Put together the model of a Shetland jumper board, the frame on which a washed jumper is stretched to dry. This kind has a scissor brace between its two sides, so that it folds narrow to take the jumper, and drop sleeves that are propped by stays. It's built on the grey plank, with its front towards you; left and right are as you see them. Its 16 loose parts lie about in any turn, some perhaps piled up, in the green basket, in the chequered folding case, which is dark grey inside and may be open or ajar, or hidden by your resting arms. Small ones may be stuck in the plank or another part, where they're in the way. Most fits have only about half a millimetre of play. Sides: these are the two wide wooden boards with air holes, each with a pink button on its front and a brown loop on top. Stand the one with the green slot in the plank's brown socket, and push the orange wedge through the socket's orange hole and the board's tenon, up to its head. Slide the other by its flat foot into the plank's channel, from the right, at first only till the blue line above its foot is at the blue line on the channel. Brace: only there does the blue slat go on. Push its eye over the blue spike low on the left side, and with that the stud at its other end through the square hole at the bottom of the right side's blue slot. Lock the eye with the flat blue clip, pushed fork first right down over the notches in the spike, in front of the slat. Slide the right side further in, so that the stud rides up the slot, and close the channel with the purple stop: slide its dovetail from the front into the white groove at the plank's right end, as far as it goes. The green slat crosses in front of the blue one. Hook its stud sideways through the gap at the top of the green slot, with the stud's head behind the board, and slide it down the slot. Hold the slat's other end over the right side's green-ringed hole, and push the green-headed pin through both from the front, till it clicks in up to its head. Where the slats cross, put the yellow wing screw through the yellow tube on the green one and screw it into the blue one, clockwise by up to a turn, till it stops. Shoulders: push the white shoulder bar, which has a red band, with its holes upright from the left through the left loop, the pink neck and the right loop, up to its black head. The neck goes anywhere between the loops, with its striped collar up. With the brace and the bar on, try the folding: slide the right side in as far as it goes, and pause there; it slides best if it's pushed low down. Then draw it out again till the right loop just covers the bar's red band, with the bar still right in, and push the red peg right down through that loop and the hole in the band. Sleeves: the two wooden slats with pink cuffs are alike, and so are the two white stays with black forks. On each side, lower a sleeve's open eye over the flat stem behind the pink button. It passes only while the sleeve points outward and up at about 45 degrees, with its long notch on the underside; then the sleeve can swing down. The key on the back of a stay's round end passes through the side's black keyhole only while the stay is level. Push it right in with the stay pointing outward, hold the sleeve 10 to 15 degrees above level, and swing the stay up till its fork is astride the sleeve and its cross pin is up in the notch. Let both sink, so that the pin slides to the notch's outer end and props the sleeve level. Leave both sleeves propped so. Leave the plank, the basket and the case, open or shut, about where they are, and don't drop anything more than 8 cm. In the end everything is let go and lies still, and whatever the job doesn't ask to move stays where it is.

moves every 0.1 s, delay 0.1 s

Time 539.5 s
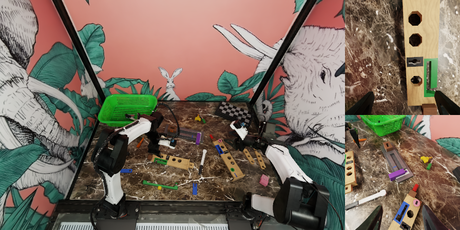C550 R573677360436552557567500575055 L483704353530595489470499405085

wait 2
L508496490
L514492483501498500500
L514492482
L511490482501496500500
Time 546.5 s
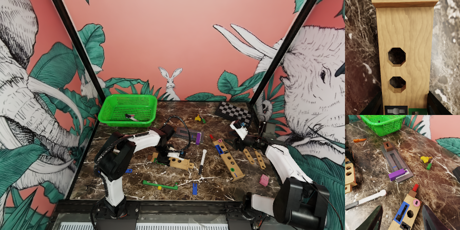C550 R573677360436552557567500575055 L495713341530595490474498403057

L498478500497492499490
L497478498495490499490
L498476497493486500490
L498475497492483499490
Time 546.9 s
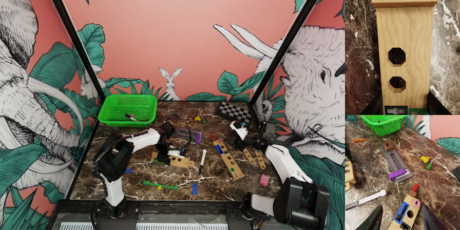C550 R573677360436552557567500575055 L495710340529595488480494402057

R495501502502497498471 L498473497490479499490
R490503503504494496471 L498471495488477499490
R485504505507490493484 L499470495487475499490
R481505506510486490500 L500470494486474499490
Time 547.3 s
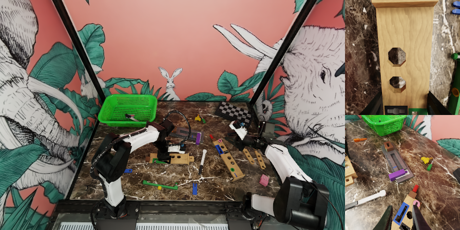C550 R572677360435552556565498576027 L494704340529595486498486401057

R479505507513484488500 L502469494486473500490
R479504508515482487500 L504468494487473500490
R478501509517481486500 L507468494488473500490
R477500510518481486500 L508468493488473499490
